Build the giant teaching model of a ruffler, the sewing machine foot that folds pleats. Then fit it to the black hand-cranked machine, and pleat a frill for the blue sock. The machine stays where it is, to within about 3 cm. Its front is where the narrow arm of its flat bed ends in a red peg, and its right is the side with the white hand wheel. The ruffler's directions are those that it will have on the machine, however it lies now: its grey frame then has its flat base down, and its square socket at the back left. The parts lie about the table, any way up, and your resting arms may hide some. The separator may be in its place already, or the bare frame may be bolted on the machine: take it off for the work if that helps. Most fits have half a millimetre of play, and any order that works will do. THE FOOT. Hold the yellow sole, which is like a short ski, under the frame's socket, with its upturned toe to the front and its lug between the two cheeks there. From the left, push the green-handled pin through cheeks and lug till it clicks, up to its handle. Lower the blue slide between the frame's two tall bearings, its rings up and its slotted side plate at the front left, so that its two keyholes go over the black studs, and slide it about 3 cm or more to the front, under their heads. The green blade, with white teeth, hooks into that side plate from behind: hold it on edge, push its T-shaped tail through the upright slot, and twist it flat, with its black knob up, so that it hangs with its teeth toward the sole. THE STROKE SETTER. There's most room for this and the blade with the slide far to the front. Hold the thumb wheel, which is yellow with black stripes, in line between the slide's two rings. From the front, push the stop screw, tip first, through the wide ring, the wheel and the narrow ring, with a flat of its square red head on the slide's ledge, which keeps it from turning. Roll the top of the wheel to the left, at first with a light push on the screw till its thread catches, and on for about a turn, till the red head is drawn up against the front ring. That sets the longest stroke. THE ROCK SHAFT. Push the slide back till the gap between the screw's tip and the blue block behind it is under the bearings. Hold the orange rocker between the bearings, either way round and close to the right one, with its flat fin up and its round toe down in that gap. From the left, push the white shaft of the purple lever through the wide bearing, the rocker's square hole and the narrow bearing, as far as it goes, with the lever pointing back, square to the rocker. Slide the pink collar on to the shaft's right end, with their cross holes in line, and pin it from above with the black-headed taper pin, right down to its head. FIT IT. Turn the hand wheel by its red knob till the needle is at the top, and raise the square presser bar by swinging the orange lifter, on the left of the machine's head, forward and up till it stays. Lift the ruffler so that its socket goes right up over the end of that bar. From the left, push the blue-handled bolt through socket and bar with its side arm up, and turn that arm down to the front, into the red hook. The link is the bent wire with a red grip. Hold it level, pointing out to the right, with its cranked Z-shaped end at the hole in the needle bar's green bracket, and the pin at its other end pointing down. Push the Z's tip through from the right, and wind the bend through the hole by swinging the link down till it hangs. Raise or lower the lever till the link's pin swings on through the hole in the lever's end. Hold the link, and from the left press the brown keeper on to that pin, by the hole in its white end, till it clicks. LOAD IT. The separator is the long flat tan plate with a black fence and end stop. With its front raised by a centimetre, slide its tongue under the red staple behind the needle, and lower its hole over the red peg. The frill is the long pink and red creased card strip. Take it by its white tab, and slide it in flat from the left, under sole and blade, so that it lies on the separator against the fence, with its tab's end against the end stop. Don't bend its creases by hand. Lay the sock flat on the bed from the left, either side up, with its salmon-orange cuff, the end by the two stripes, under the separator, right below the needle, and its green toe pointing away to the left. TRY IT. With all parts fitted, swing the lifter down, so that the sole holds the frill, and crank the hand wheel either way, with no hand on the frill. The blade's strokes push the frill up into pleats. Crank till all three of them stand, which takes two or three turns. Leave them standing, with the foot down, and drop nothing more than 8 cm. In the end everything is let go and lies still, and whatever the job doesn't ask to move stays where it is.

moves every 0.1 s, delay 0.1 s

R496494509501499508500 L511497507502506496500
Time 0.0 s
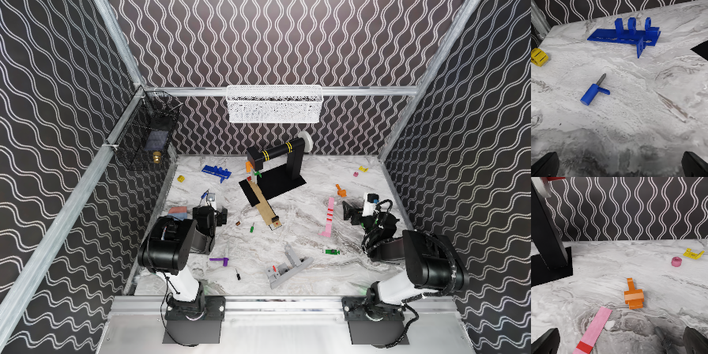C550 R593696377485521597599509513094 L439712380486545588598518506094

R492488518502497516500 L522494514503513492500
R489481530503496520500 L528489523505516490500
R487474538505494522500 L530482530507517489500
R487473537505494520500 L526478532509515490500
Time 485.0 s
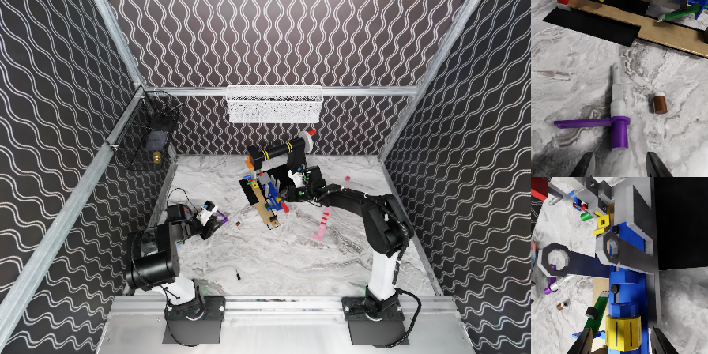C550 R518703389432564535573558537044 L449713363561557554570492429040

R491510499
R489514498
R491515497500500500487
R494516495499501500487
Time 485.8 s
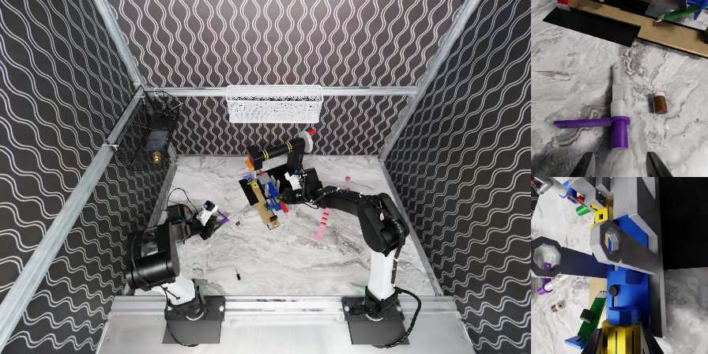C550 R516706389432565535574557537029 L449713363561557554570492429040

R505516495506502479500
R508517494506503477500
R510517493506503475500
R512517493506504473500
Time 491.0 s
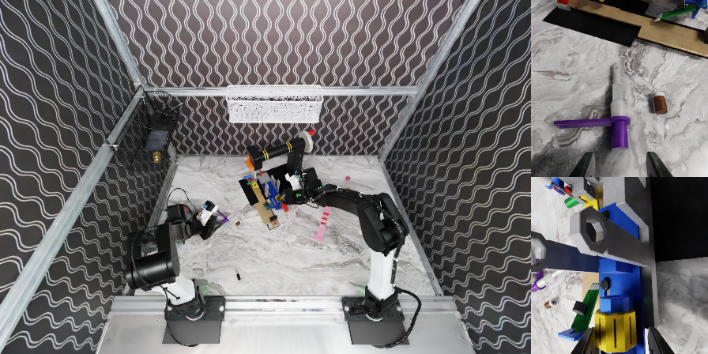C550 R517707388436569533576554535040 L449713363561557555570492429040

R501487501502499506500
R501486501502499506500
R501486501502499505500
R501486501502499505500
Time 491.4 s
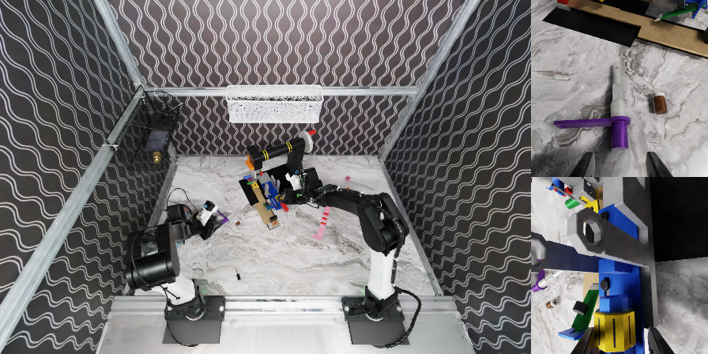C550 R517707388435568533576555535040 L449713363561557555570492429040

R501486501503499505500
R501486501503499505500
R501487501503499505500
R500487501502499504500
R499488501502499503500
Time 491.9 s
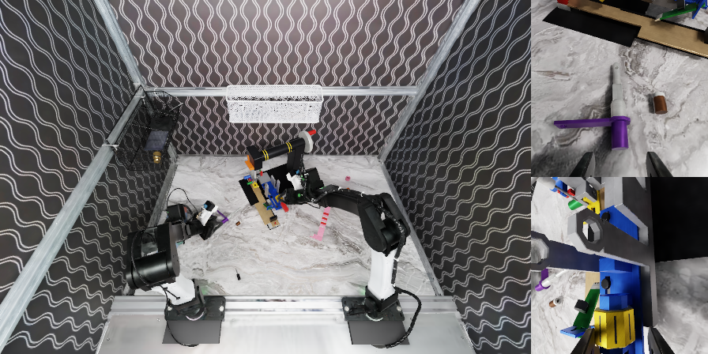C550 R518707388433567533574557535040 L449713363561557555570492429040

R497491501
R496494500
R496497500
R497499500
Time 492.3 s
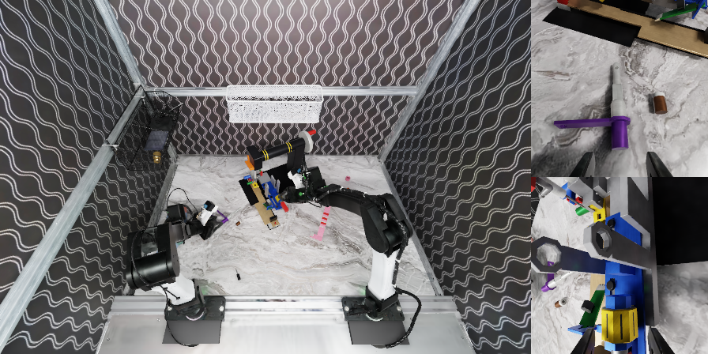C550 R518705389432565533573558536040 L449713363561557555570492429040

R498499500
hold
R496500502502500500500
R493501503503501500500
R490506502
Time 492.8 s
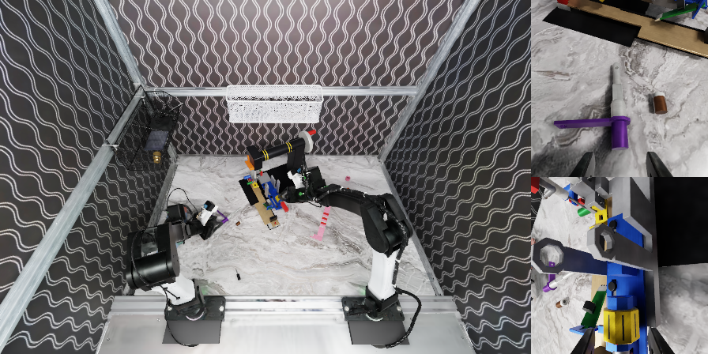C550 R518704389431564534572559536040 L449713363561557555570492429040

R488512500
R491518497499500499500
R495525495497500497500
R499527495496501496486
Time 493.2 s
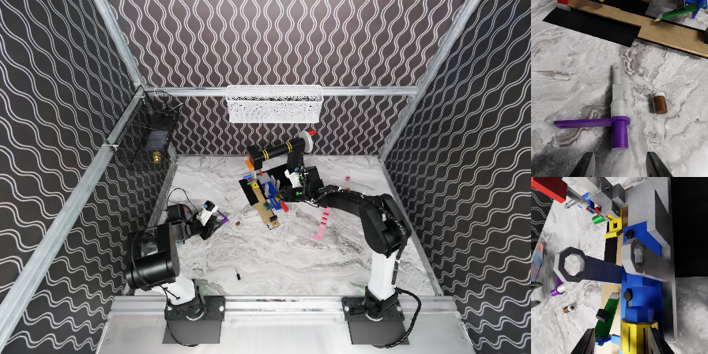C550 R514702389429561536570559540040 L449713363561557555570492429040

R500527494495501496486
R500527494495501496492
R500527494495501496500
R500527494495501496500
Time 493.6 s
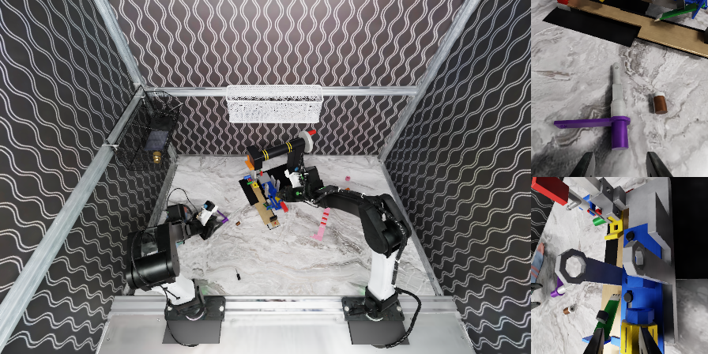C550 R514702389429560536570559540027 L449713363561557555570492429040

R500528494495501496500
R503529494495501492500
R506530493496502489500
R507529491497501485500
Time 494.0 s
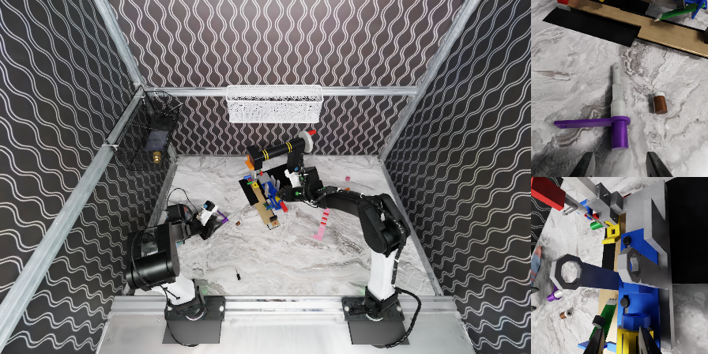C550 R514702391430560539571558540027 L449713363561557555570492429040

R506526489498501482500
R505518490500500481500
R505518490501500479500
R506518490502500478500
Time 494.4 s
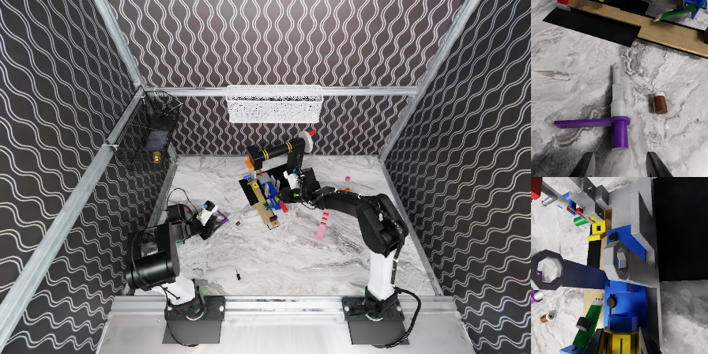C550 R515705391437565542577549540027 L449713363561557555570492429040

R507518490502500477500
R508518490502501477500
R509517490502501477500
R506516489500500482500
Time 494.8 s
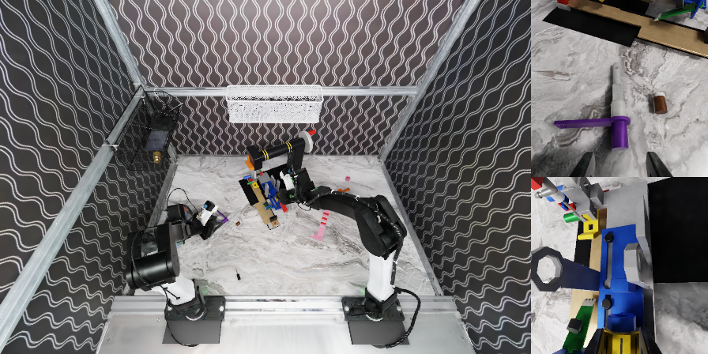C550 R514705391450571549585531542027 L449713363561557555570492429040

R504515489498499487500
R502515488496498491500
R502515488495498493500
R503515488494498494500
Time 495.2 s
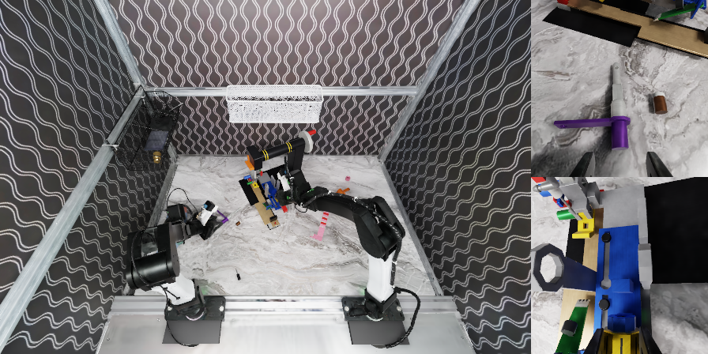C550 R514705391456573553588522542027 L449713363561557555570492429040

R503515488494498494500
R503515488494498495500
R503515488494498495500
R503515488494497495500
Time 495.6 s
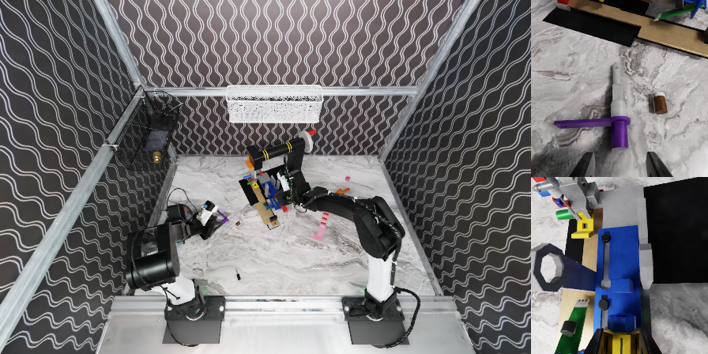C550 R514705391457573553588521542027 L449713363561557555570492429040

R502515488494497495500
R503515488494497495500
R503515488493498495500
R503515488493498495500
R503515489493498495500
R503514489494498495500
R503514489494498496500
R503514489494499497500
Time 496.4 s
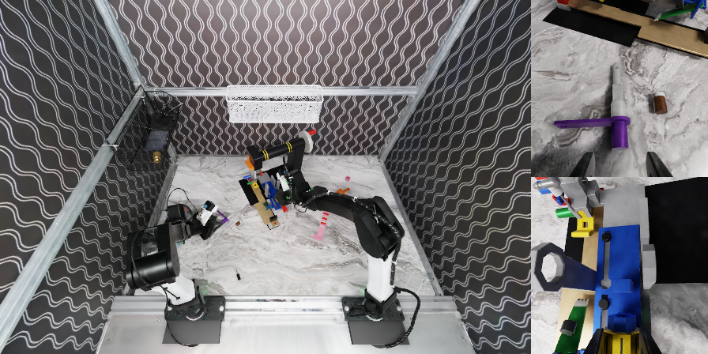C550 R514705391457574553588520543027 L449713363561557555570492429040

R503513490494499497500
R506514492496501493500
R510515493498503490500
R512515493500504486500
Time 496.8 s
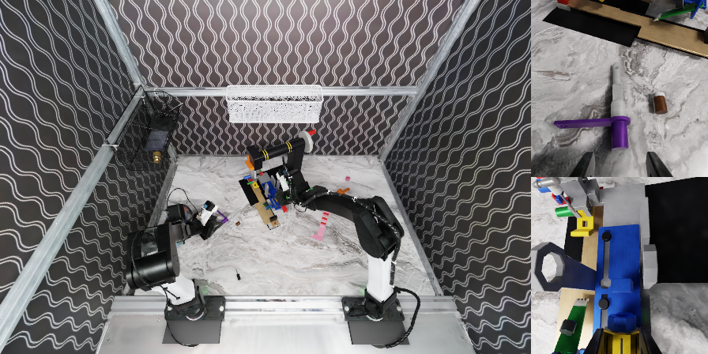C550 R514705391459574553588518543027 L449713363561557555570492429040

R513514493502504483500
R514515493503504480500
R515515493503504478500
R516514494504504476500
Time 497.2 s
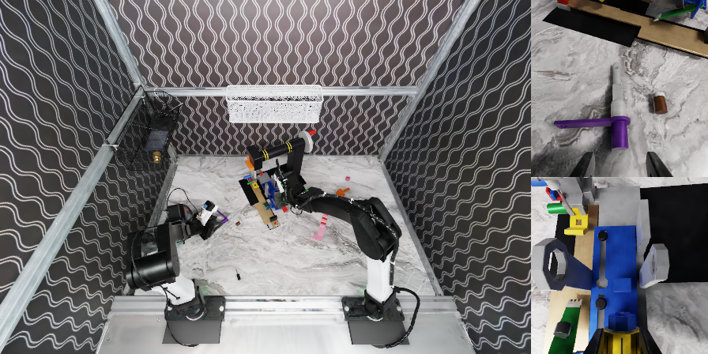C550 R514705391469575559591505542027 L449713363561557555570492429040

R517514494504504476500
R517513494504504475500
R518513495504504475500
R518512497505504475500
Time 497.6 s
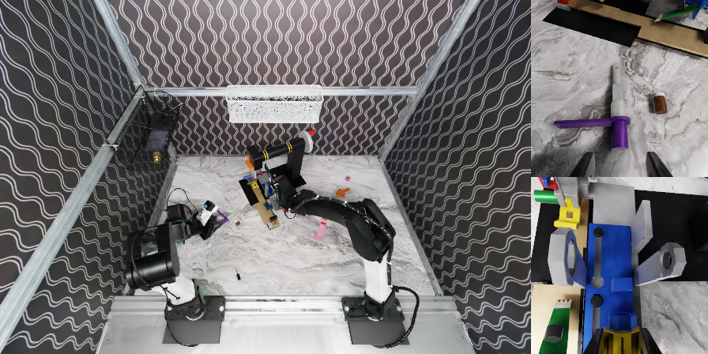C550 R513705390484574565590484540027 L449713363561557555570492429040

R518511497505504475500
R518510497505505476500
R518509499506505476500
R518508500506505476500
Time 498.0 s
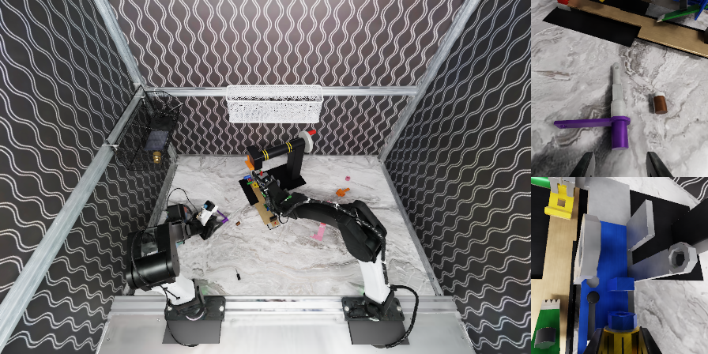C550 R513705389500570571585463537027 L449713363561557555570492429040

R518508501507505476500
R516509500504504482500
R514510500501503488500
R511511499499502492500
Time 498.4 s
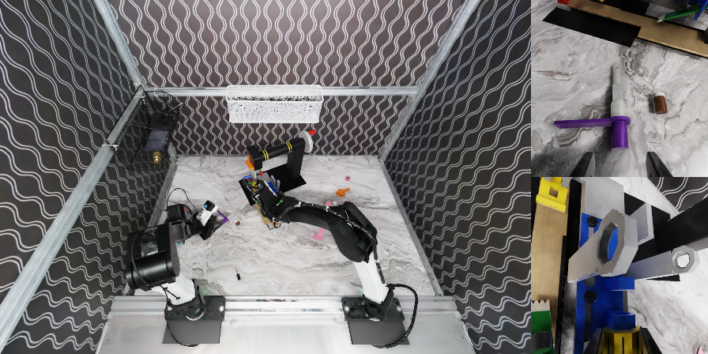C550 R513705388512563576578446533027 L449713363561557555570492429040

R511511499498502494500
R511511499498502496500
R512511500497502497500
R511511499497502497500
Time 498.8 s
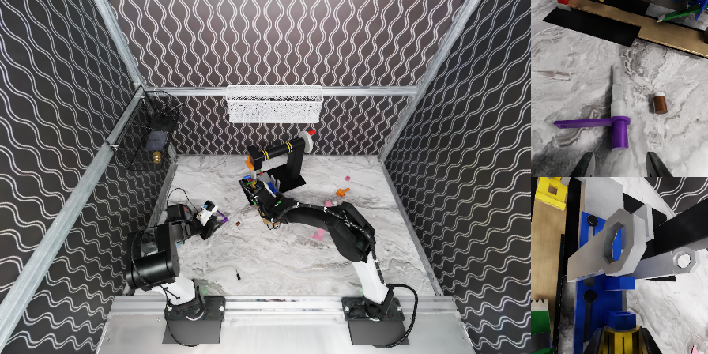C550 R512706388514562577576443532027 L449713363561557555570492429040

R511511499497502497500
R511511500497502497500
R511511499497502497500
R511511499497502497500
R511511500497502498500
R511511500497502498500
R511511499497502498500
R511511499497502498500
R511511499497502498500
R511511499497502498500
R511511500497502498513
R511511499497502498513
R510509501498503499507
R504499507502503503500
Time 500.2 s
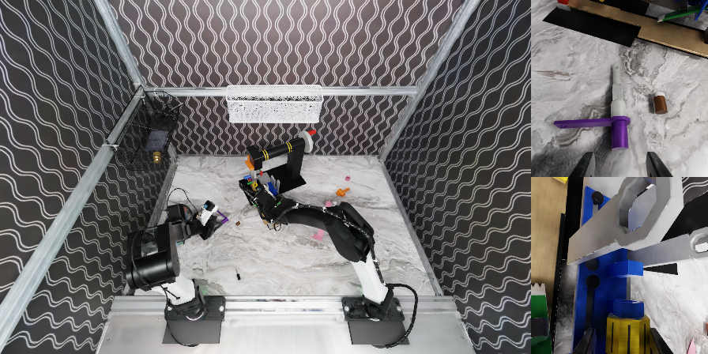C550 R514709386517564575573440534039 L449713363561557555570492429040

R503499506501502503500
R502499505501502502500
R502498501500501501506
R502496498498502500506
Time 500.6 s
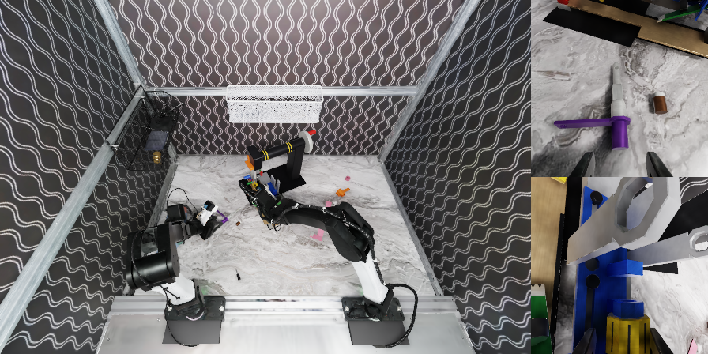C550 R514709386517564575573441534039 L449713363561557555570492429040

R496491498497500504500
R488486497497498508500
R487484498496498512500
R487481500495498516500
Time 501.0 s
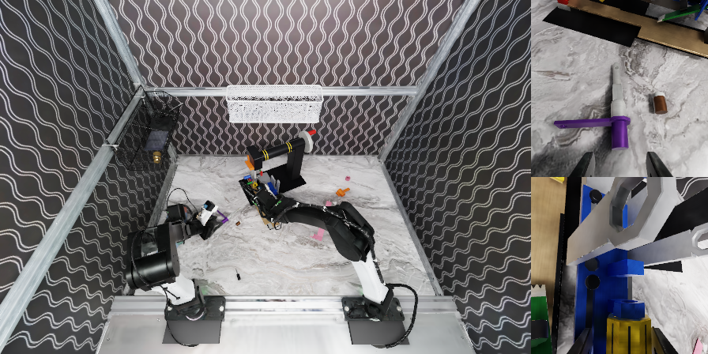C550 R515709386516566573576444534044 L449713363561557555570492429040

R487480501494497521500
R485479500493496524500
R485478499493496527500
R484475500493496529500
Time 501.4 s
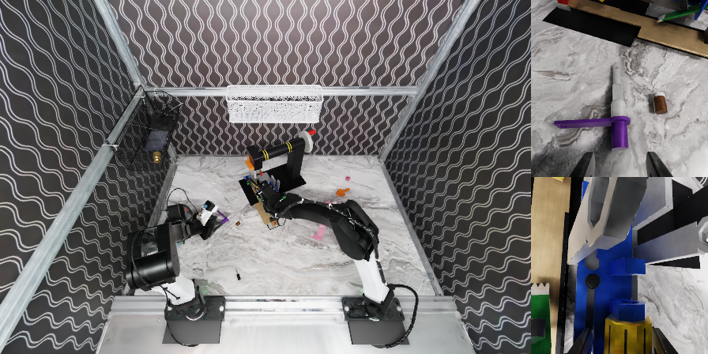C550 R515710386507575566582458539044 L449713363561557555570492429040

R485472501494496531500
R485469502494496531500
R484464504496496532500
R483460506497496532500
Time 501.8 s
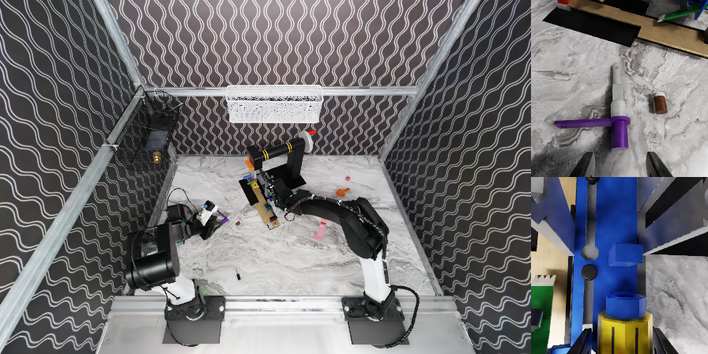C550 R517713385489584554589484542044 L449713363561557555570492429040

R483458507498496532500
R483455509499496532500
R484453511500497532500
R484450512501497533500
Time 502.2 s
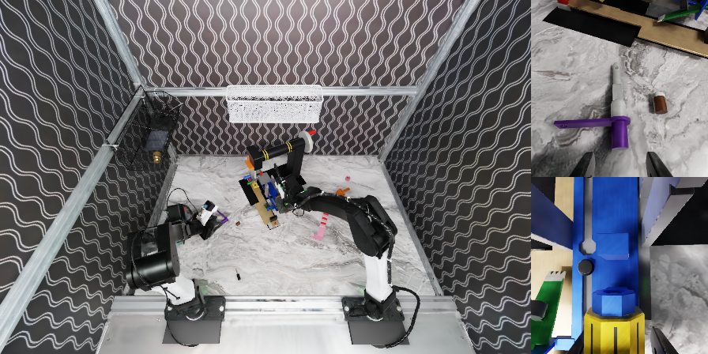C550 R517714384469585542590512542044 L449713363561557555570492429040

R484449513502497533500
R485447515503498533500
R486446517504498532500
R487445519505499532500
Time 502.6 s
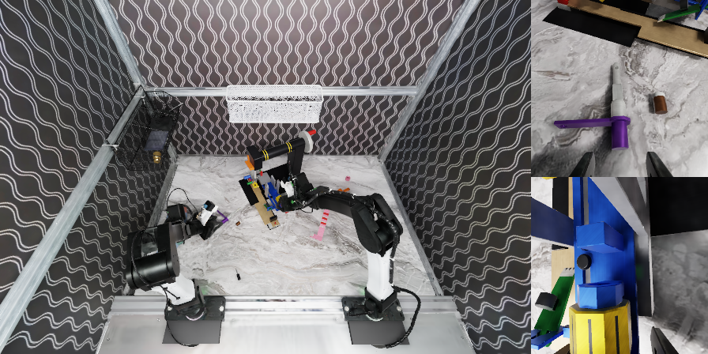C550 R517715383449580530584540537044 L449713363561557555570492429040

R490447521509500525500
R492449525512501518500
R494452527516502512500
R495454528517502509500
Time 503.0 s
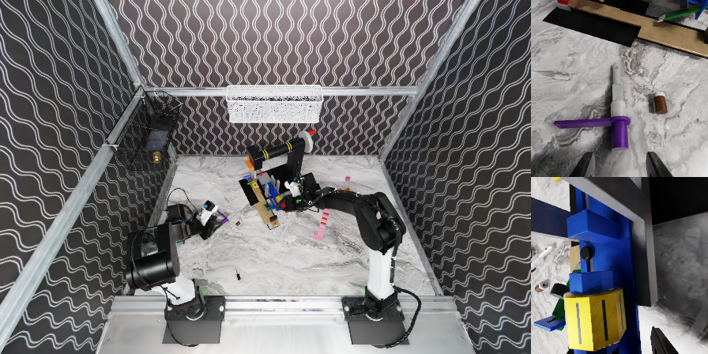C550 R517715381437574523577557530045 L449713363561557555570492429040

R497456529518503507500
R498457529518503506500
R498457529518503506500
R498457529518503505500
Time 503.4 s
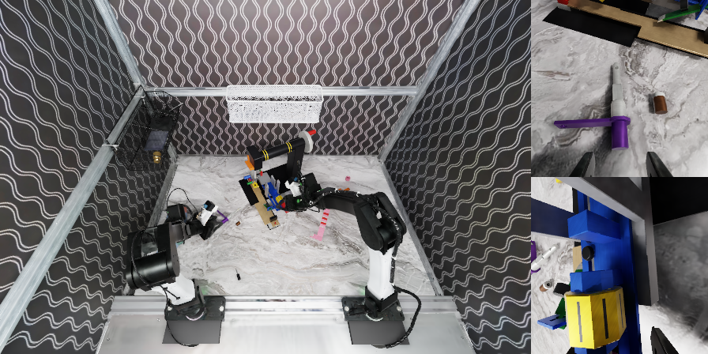C550 R517714381434572522575559530045 L449713363561557555570492429040

R498457529518503505500
R498457529518503505500
R498457529518503505500
R498457529518503505500
R498458529518503505500
R497460527517503504500
